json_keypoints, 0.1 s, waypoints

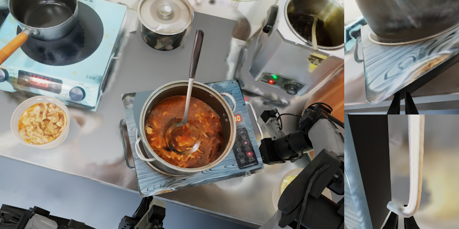R 324 -303 33, -7 30 -95, 38 -87 -30, 10. L 134 -16 30, 96 2 -27, -5 -97 -24, 9. Camera 11 6 872, 41 -4 -91, 21 -97 13
{"right": {"points": [331.8, -339.2, 147.3, 318.2, -290.1, 37.6, 329.4, -316.0, 28.7]}, "left": {"points": [19.1, -18.0, 62.5, 133.7, -29.5, 26.1, 135.1, -1.8, 33.0]}}

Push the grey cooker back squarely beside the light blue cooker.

{"right": {"points": [331.0, -342.6, 148.0, 314.2, -291.4, 39.8, 325.5, -317.4, 29.9]}, "left": {"points": [18.5, -18.5, 64.6, 133.8, -31.6, 30.6, 135.4, -3.5, 37.9]}}
